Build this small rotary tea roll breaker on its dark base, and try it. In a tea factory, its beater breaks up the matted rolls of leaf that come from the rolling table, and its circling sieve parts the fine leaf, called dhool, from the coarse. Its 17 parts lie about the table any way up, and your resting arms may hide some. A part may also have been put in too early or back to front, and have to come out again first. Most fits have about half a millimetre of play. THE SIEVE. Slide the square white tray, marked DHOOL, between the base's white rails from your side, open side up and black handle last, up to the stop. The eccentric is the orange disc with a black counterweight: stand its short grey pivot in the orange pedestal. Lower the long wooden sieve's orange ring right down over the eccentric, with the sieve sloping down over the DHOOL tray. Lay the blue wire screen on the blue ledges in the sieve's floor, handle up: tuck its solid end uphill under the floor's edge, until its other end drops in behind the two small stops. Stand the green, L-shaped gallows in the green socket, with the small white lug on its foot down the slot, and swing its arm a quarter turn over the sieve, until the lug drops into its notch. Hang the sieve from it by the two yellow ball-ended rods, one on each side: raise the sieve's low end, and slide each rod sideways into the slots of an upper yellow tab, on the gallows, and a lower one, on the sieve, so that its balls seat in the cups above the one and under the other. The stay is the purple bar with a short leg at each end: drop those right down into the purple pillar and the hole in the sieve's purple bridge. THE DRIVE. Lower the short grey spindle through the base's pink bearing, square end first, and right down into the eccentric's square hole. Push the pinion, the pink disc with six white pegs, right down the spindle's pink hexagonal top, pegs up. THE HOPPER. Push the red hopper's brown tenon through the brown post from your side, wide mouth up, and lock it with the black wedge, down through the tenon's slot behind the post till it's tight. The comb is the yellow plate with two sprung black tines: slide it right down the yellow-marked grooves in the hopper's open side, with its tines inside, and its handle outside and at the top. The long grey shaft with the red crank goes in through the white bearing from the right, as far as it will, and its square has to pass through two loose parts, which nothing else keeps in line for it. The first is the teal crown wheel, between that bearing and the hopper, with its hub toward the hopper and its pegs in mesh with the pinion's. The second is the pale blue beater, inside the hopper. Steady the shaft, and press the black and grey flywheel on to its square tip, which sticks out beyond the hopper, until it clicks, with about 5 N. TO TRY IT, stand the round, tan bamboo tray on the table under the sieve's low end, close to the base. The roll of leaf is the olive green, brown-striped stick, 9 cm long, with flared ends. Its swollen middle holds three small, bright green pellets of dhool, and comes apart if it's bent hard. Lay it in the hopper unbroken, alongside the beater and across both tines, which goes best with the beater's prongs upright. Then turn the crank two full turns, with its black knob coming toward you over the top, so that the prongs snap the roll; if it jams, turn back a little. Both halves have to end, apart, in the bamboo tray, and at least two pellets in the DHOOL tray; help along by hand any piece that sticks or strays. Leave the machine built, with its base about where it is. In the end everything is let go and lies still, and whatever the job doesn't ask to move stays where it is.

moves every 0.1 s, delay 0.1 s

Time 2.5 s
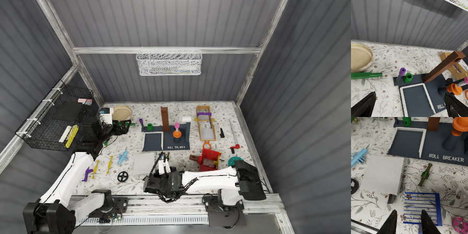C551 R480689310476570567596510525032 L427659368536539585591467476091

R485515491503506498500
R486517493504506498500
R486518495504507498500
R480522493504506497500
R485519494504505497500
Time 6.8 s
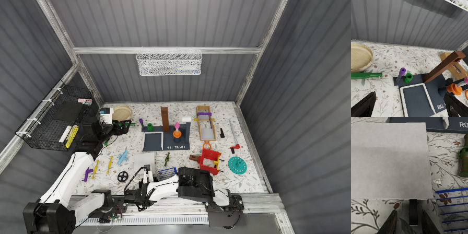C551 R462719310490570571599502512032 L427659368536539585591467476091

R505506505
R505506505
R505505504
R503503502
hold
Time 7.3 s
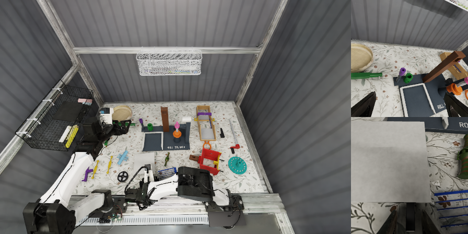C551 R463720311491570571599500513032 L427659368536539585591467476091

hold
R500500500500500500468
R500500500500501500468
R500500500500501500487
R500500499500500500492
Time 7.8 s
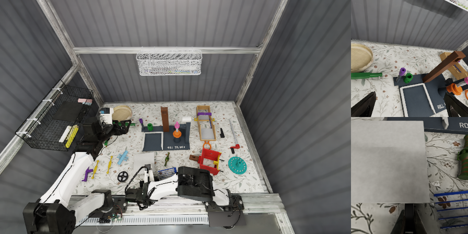C551 R464720311491569571599500513010 L427659368536539585591467476091

R499500499500500501492
R499500500500500501492
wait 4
R501489500
R501477500
R502464501499500503492
R502451503498500507492
R503442506497499515492
R503439510496499522492
R506442512495498526492
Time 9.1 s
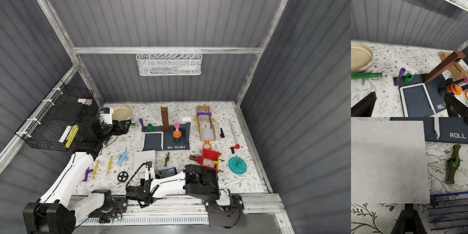C551 R467709313487570570599506512010 L427659368536539585591467476091

R502444512494497529492
R498444511494496531492
R495442511494495533492
R494440510495495535492
R494438510495494535492
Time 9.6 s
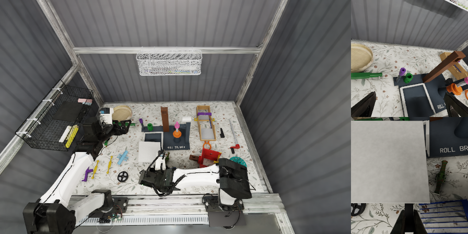C551 R473695318470568566594531510010 L427659368536539585591467476091

R494437509495494535492
R493435509495493536492
R494434508496493536492 L510494494504505499460
R495434508496492536492 L519487488509509497460
R495432507497492536492 L530479482513515495460
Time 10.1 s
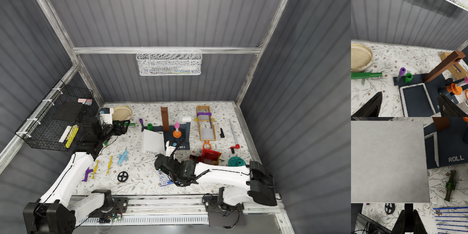C551 R478678325447558562577564507010 L429660367538538584591467475052

R495430507497491537492 L537469478518519494474
R496428505498491538492 L540462477520521494483
R497425504498491539492 L541463476521521493500
R498423503499491539492 L541463476520521493500
R499421503499491540492 L540464475520521493500
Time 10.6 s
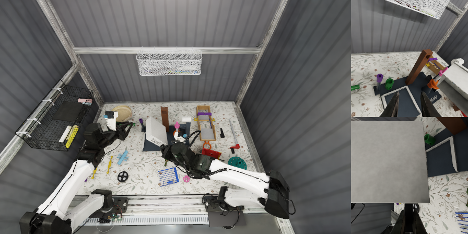C551 R482663331430542558552585502010 L442652359558519579580468449027

R500420502500490540492 L539463475520522493500
R501419501501490540492 L539463474521522493500
R503417500502490540492 L537463473520521494500
R504414499502490540492 L536464473520521494500
R502426494505490532492 L524473481515514495500
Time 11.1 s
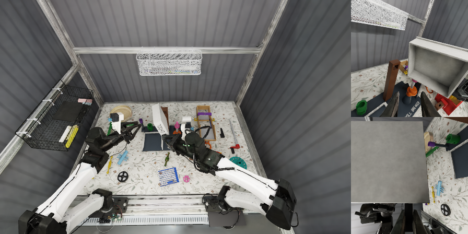C551 R485648338420520557520598493010 L457641350578498563561476424027

R500438488507490524492 L522479483513513496500
R498448484509491518492 L522481484512513496500
R499453484510492515492 L526479482513515496500
R500455486510493513492 L526479481513515496500
R501456487511494512492 L524478481513514496500
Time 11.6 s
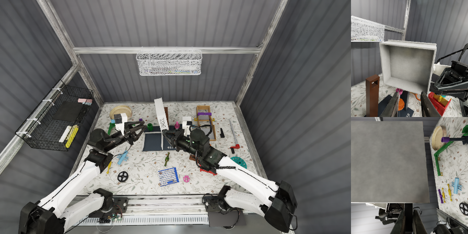C551 R485643338417512554508599491010 L466635345587486548546485413027

R501460489510495511492 L520478482512513496500
R500468493508497509492 L517479484511511497500
R499479497506498506492 L511482489508507497500
R499487500503500503492 L509482490508506497500
R499492501 L508481491508506497500
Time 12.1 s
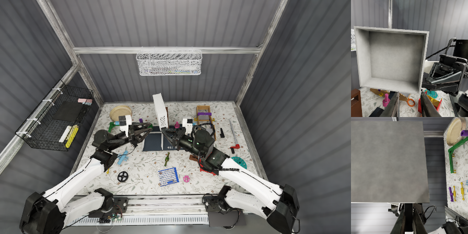C551 R485635335414500551500600499010 L472633340591480536535492407027

R500496501 L509482492507506498500
L509483492507506498500
R500502501 L508483492506505498500
R499503501 L508484492506505498500
R499503501 L508485493505505498500
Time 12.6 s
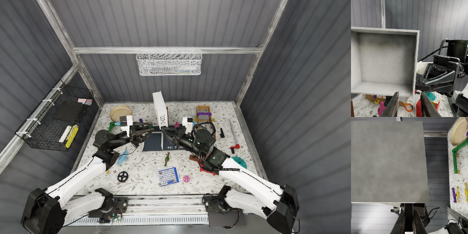C551 R485632335414498550498600501010 L475630338593477530530496405027

R499503501 L506487495505503499500
R499503501 L503489497504502499500
R499503501 L502489498503501499500
R500504501 L501490498503501499500
R500504501 L501490498
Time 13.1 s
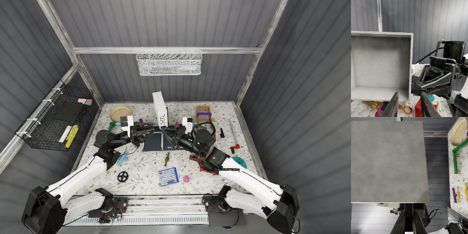C551 R485632335414498551498600501010 L476628337593475527527498404027

R500503500 L501492498
R500503500 L501496499
R500502500
hold
hold
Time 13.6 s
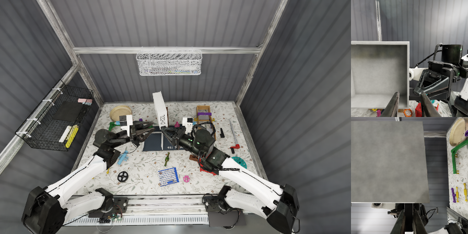C551 R485633335414499551499600500010 L476626337593474526527500404027

hold
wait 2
L508497503
L515494505499501501500
L517494507
L514497509
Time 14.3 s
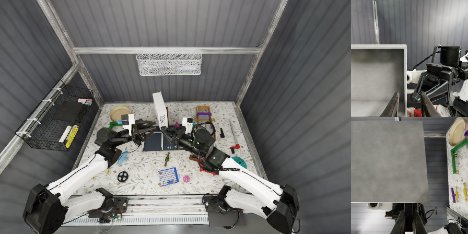C551 R485633335414499551499600500010 L480624336594474523524501403027

L511501510498497501500
L509502510498497501500
L508501510498497501500
L507500509499497502500
L508500508499497502500
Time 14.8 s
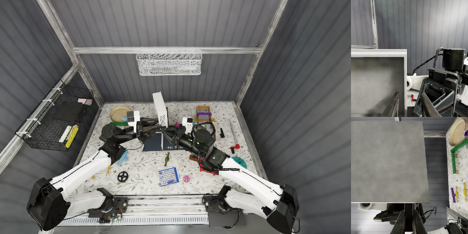C551 R485633335414499551499600500010 L485623338594474522523500403027

L508501507499497502500
L506503507498497501500
L503505507498497501500
L500505506498497501500
L500504505
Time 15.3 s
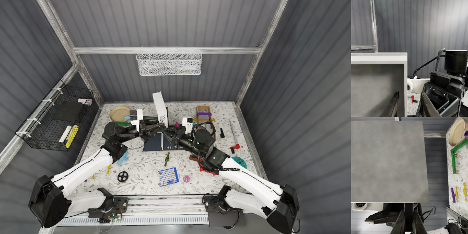C551 R485633335414499551499600500010 L487622339594475523524500403027

L500503505
L499503504
L500502503
L500502502
hold
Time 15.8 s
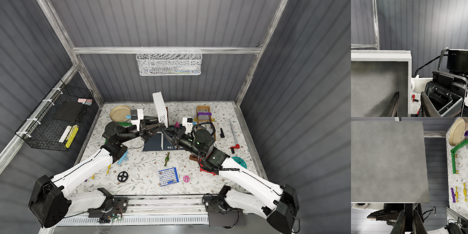C551 R485633335414499551499600500010 L487623340594476525525499403027

hold
hold
L500499499501501500472
L500500499501500500472
L500499499501501500489
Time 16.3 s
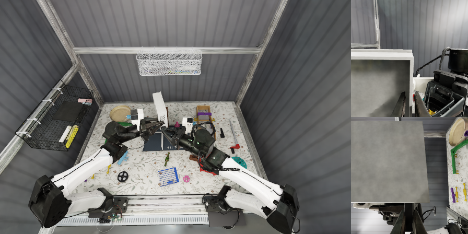C551 R485633335414499551499600500010 L487623340594476525526499403003

hold
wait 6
R500500500500500500516
R500500500500500500516
R500500500500500500513
R500503500 L499497499
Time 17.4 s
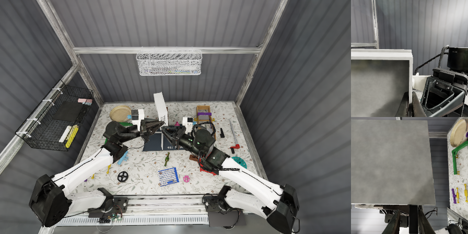C551 R485632335414498551498600501024 L487624340594477524524499403003

R500504500 L498496499
R500504500 L498497499
R508504496 L498497500
R514504492 L499497499
R518504490 L499497499
R518506490 L499498500
R515507493
R513508495
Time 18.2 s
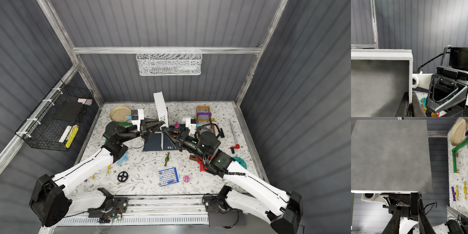C551 R489631332414498551498600502024 L487623340594475523524500403003

R511508496 L499501501
R511510497 L499501501
R509517498497500497500
R507522499495500496500
R504523500495500495500 L499498500
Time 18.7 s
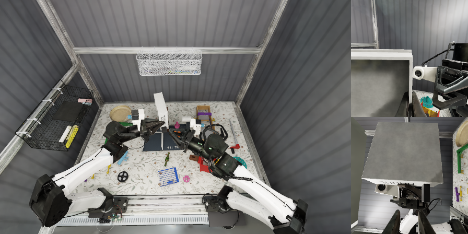C551 R494627329414493551495600505024 L487623340594477524524499403003

R502522502495500495500 L499498499
R500522503495500495500
R500522504495500495500
R500522504495500496500
R500521504495500496500
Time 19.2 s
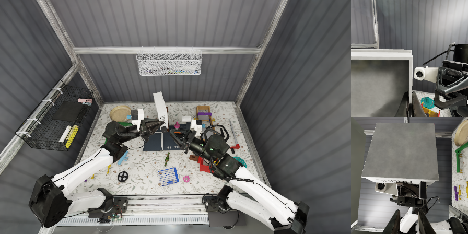C551 R495628329414494551496600504024 L487623340594476524525500403003

R499518503496500496500
R499511501497500498500
R499505501
R499503501
hold
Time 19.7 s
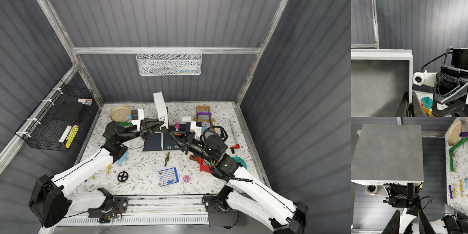C551 R495633329414499551499600501024 L487623340594476524525500403003

hold
hold
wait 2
L499501502499499501498
L499502504498498503498
L498504505497497505498
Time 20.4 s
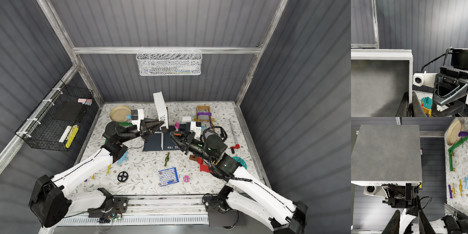C551 R494633329414499551499600500024 L487623340594476524525500403003

L498505507496497506498
L498504507496496507498
L498502508496496507498
L497504507496497507498
L496505507496497508498
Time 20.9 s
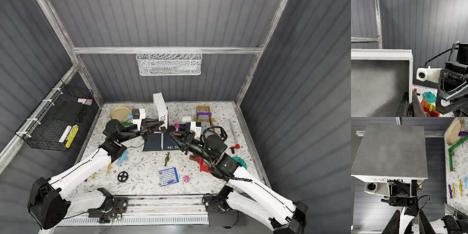C551 R494633329414499551499600500024 L486625342594484529529498404003

L496508507495497509498
L496509506495497509498
L496510505495497510498
L495512504496497510498
L494515504495497512498
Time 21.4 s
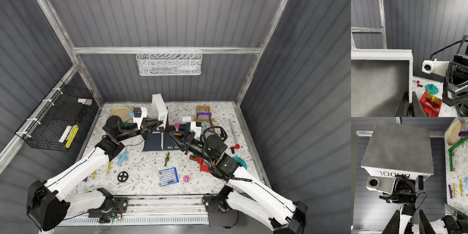C551 R494633329414499551499600500024 L485629344594495533533497406003

L493518504495497513498
L491524503494497516498
L490531502494497518498
L488539499493498521498
L486545497492499523498
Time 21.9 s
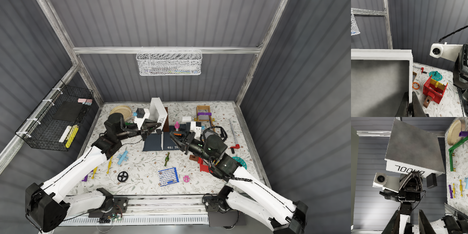C551 R494633329414499551499600501024 L482638347592513538538498408003

L488537496494500520498
L488538493494501520498
L488540491494502520498
L489537491494502518498
L489541490494502519498
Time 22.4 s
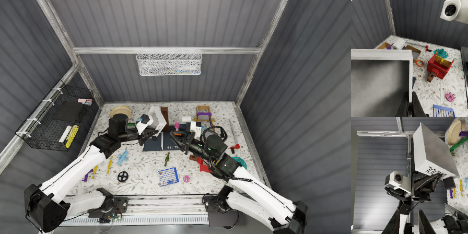C551 R494633329414499551499600501024 L477652345585537538540502408003

L489544489494503520498
L490542489494503518498
L489547486492504519498
L490552483491505520498
L491552482490506519498
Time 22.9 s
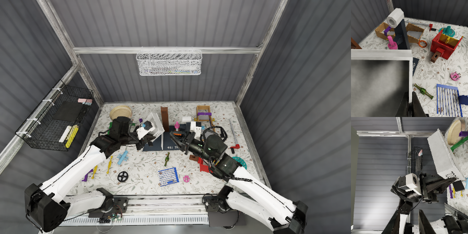C551 R494633329414499551499600501024 L472664343575555537539508408003

L490556479489507521498
L489557477489507522498
L490550478490507519498
L489551475489507520498
L488552474489508521498
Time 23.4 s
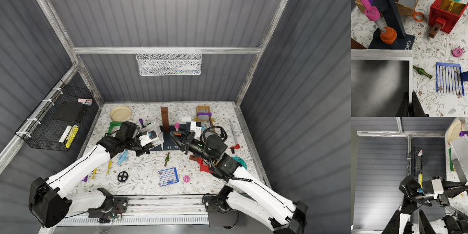C551 R494633329414499551499600501024 L469680338562574528530511405003

L490545476490507518498
L489547473489508520498
L487548471488509522498
L487549468487511524498
L485549466486511525498
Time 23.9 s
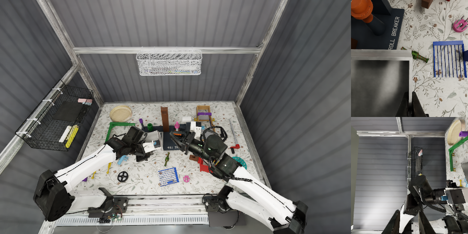C551 R494633329414499551499600501024 L467694332546587518518511402003

L485538471487508520498
L485533473488507518498
L486529474488507517498
L488529474488507517498
L489523477489505513498
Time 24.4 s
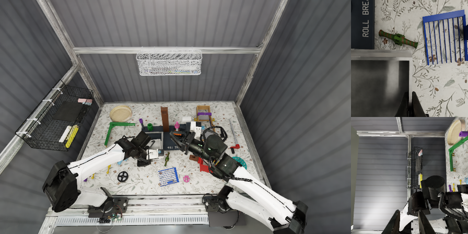C551 R494633329414499551499600501024 L465703327531594510507508401003

L490519482491503509498
L491516486492501507498
L492519486492501506498
L492521485492501506498
L492522485492501505498
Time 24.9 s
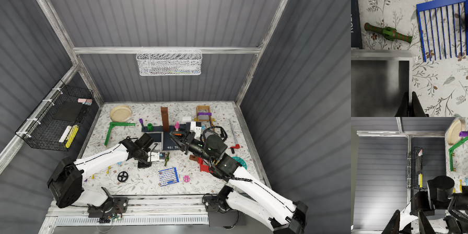C551 R494633329414499551499600501024 L464707325526596507504506400003

L493520486492501505498
L494518487493501505498
L494516487493500504498
L493513486493500504498
L493512485492500504498
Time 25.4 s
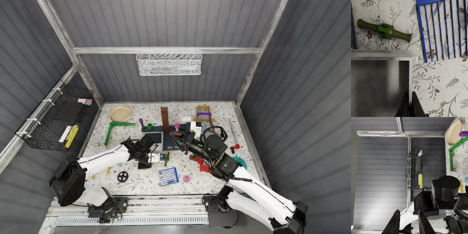C551 R494633329414499551499600501024 L464710325525597507503506400003

L493510486492500504498
L493510486492500505498
L493510485492500505498
L494509486493500504498
L495507488494500503498
L496504491495500502498
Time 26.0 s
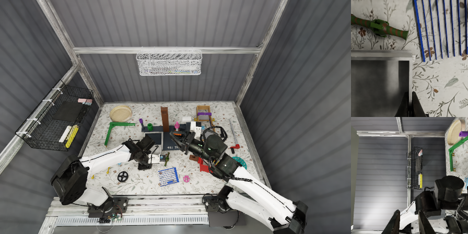C551 R494633329414499551499600501024 L462712323522597503502503400003

L498502495497500501498
L500501497
hold
hold
hold
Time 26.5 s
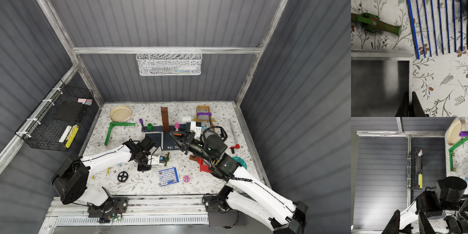C551 R494633329414499551499600501024 L462713322521598500502500400003

hold
L501499502499498499498
L502498503497497498498
L502498503497498498498
L502498504498498498498
L502498506
L503499507
L503501507
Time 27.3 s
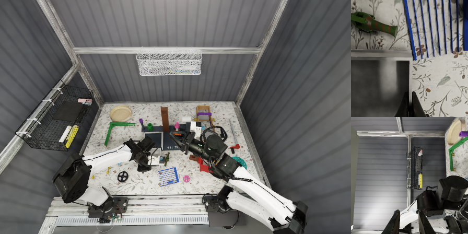C551 R494633329414499551499600501024 L462714321522598497503496400003

L503503507
L502504507
L502505506
L501504505
L501503505
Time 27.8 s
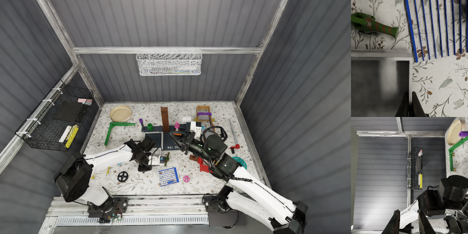C551 R494633329414499551499600501024 L463715321522597497503496400003

L501501505
L501501505
L500501504
L500501504
L500501504
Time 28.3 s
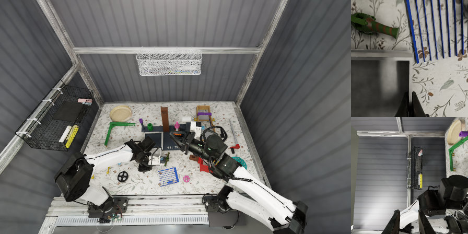C551 R494633329414499551499600501024 L463715322523597498503497400003

L500501503
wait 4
L499494501502500500498
L500488501
L500488501
L500488502503499500498
L501488503503499500498
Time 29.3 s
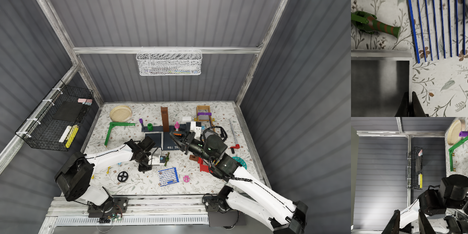C551 R494633329414499551499600501024 L463716322523597497504496400003

L501488503503500500498
L502488503503500499498
L502488503503500499498
L502489503503500499498
L502492504503500499498
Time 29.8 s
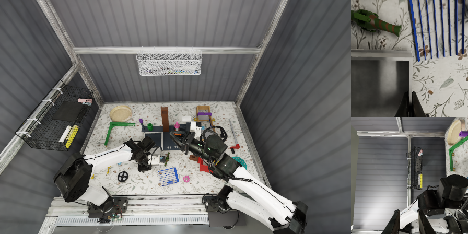C551 R494633329414499551499600501024 L462714322523597499505498400003

L501496502
hold
hold
hold
hold
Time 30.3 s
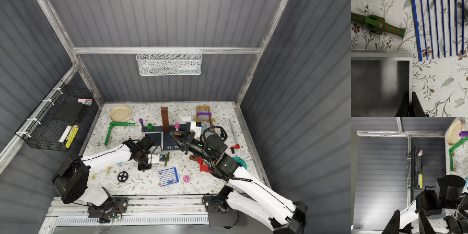C551 R494633329414499551499600501024 L462712323523597500506499400003

hold
L500501500498502500498
L499501500496503499498
L499501500496503499498
L499503498496503500498
L499508497497502501498
L499510497497502501498
L500512497497502500498
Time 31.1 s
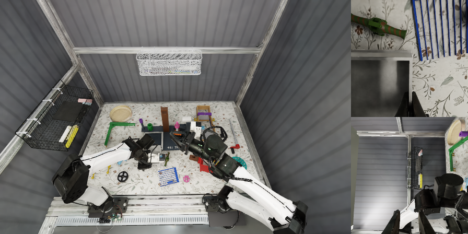C551 R494633329414499551499600501024 L463711324524597499504498400003

L499513498497501500498
L500514497
L499516497
L498515496497502500498
L498514495497502500498
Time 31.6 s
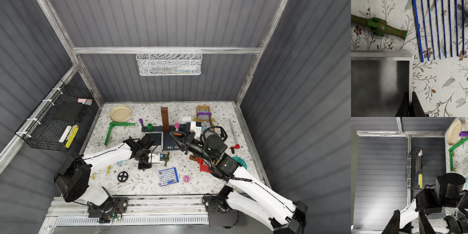C551 R494633329414499551499600501024 L463713324524597499504498400003

L498512495497502500498
L497511495497501500498
L497511495497501501498
L497511494497501501498
L497509495497501501498
L497508495497501501498
